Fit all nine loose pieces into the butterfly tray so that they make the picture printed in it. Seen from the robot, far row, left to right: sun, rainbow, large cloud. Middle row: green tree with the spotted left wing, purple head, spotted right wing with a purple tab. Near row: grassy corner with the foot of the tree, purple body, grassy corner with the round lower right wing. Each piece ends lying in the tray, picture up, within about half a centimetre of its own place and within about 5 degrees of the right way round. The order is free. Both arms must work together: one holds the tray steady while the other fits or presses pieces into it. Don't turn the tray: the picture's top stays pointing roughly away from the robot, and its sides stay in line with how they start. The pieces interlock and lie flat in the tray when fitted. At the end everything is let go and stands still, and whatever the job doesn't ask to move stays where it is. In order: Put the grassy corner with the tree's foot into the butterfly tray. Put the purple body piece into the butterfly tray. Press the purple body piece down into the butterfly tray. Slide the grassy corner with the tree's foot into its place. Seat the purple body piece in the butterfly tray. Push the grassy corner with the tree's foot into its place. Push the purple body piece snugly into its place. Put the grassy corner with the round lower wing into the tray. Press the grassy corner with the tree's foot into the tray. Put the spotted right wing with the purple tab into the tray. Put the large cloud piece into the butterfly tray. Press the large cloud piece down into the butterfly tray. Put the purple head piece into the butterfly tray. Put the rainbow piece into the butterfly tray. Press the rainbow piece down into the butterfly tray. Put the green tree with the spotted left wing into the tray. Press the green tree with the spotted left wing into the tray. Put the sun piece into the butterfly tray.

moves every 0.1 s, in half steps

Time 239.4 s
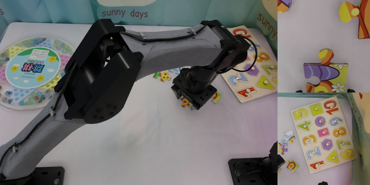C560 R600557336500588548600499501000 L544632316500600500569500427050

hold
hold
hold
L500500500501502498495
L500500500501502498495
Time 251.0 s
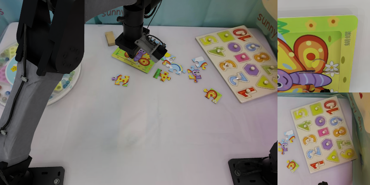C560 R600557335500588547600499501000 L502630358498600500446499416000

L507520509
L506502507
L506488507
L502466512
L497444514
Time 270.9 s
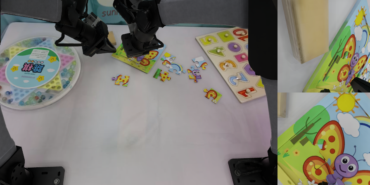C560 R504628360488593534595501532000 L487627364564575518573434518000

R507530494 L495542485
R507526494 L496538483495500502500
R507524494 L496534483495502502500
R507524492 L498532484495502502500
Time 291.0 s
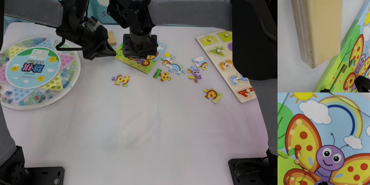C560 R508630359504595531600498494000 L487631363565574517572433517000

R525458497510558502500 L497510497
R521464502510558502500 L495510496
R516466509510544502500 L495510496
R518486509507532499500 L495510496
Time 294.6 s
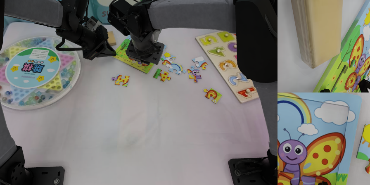C560 R514630355515593532592499462000 L487631363565574517572433517000

R496478509505500509500 L495510496
R497480507506500507500 L495510496
R498482506506500507500 L497510497
R498488504 L495508496
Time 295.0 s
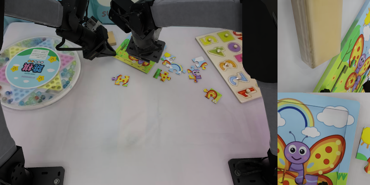C560 R514628356512593534592502462000 L487631363565574517572433517000

R499496502 L495510496
L495510496
R500504500 L495510496
R501506498 L495510496
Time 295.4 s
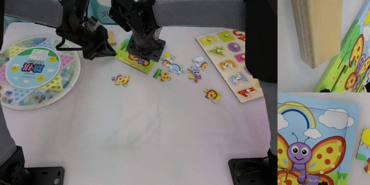C560 R514627356512593535592503462000 L487631363565574517572433517000

R501504498 L495510496
R501504498 L495510496
R501504498 L495510496
R501504498 L495510496
R501504498 L495510496
R501504498 L495510496
R501510498496498498500 L495510496
R502516496 L497510497
R502522496495498496500 L497510497
R502522496495500496500 L495510496
R502526494495500496500 L495510496
R502530494493500495500 L495508496
R502530496493500495500 L495510496
R502530496493500495500 L495510496
R502530496493500495500 L495510496
R502530496495500496500 L495510496
R502530496493500495500 L495510496
R502526496495500496500 L495510496
R501516498 L495510496
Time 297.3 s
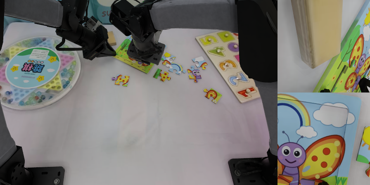C560 R515631356514593533592500462000 L487631363565574517572433517000

L495510496
L495510496
L495510496
L497510497
L497510497
L495510496
R495500502 L495510496
R490500504 L495510496
R487502505 L495510496
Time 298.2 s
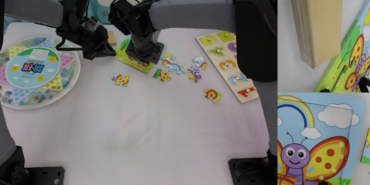C560 R514631357513593534592501462000 L487631363565574517572433517000

R490502504 L495510496
R491502501 L495510496
R491502501 L495510496
R489502500 L495510496
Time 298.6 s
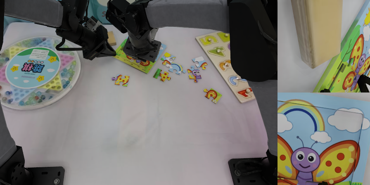C560 R512631359513593534592502462000 L487631363565574517572433517000

R490502498 L495510496
R490504498 L495510496
R491504496 L495510496
R493504495 L495510496
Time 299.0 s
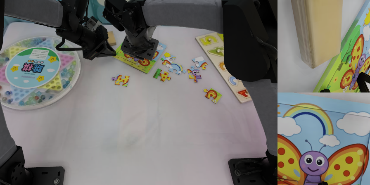C560 R510631360513593534592501462000 L487631363565574517572433517000

R499504491 L495510496
R499504491 L495510496
R499504491 L495510496
R499504491 L495510496
R499504491 L495510496
R499504491 L497510497
R499504493 L497510497
R499504493 L495510496
R499504493 L495510496
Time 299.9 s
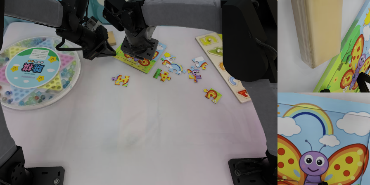C560 R510631360513593534592501461000 L487631363565574517572433517000

R499502493 L495510496
R500504494 L495510496
R500504494 L495510496
R502504496 L495510496
R502504496 L495510496
R502502496 L495510496
R502502496 L495510496
R502502496 L495510496
R502502496 L495510496
R502502496 L495510496
R502502496 L495510496
R502502496 L495510496
R502502496 L495510496
R499502493 L495510496
R498502488 L495510496
R498500484 L495510496
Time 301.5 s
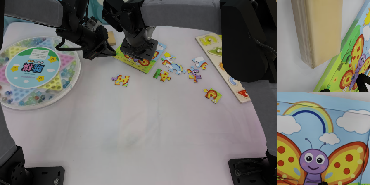C560 R510631360514593534592501461000 L487631363565574517572433517000

R497500481 L495508496
R497500481 L495510496
R499500487 L495510496
R502500490 L495510496
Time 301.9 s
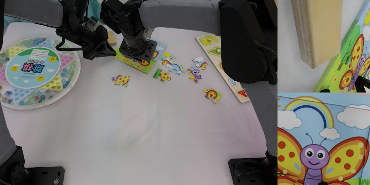C560 R509631359514593534592500461000 L487631363565574517572433517000

R502500490 L497510497
R502500490 L497510497
R502500490 L495510496
R501500492 L495510496
R501500492 L495510496
R501500492 L495510496
R501500492 L495510496
R501500492 L495510496
R501500492 L495510496
R501500492 L495510496
R499482493500498504500 L495510496
R495464496503498508500 L495510496
R494450498505498509500 L495510496
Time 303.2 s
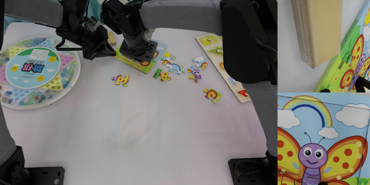C560 R509631358514593534592500461000 L487631363565574517572433517000

R490438503508498512500 L495510496
R496424500509486510540 L495510496
R503412497510474508540 L495510496
R521412491511464509535 L495510496
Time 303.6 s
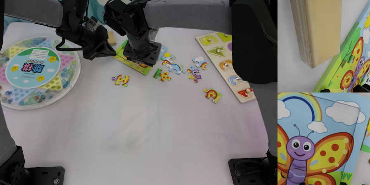C560 R513629352514594530594496466042 L487631363565574517572433517000

R530416495516458513512 L495510496
R529422509520464515506 L495510496
R528426520526462517500 L494510498
R534432527527462518500 L494510498
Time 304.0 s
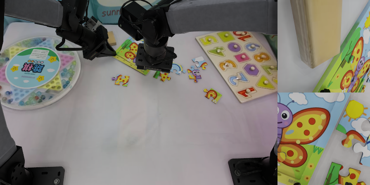C560 R521627343509596527599495485050 L487631363565574517572433517000

R532436528526468515500 L494508498
R531432530528464516500 L494510498
R530432527530460517500 L494510498
R528438527528466516500 L494508498
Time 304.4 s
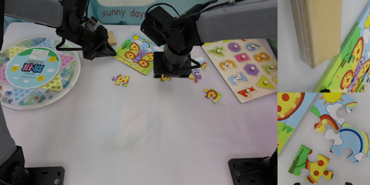C560 R531626337504596527600496501050 L487631363565574517572433517000

R532436526526464515500 L495508496
R532438526528460516500 L495510496
R530442527527464513500 L495510496
R534442523527462513500 L494508498
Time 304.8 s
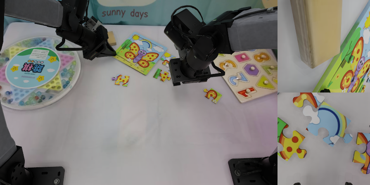C560 R540625332497597525598498517050 L487631363565574517572433517000

R535442521529458514500 L494508498
R532446522527466513500 L494508498
R537444521528462511500 L494510498
R538446518528458511500 L494510498
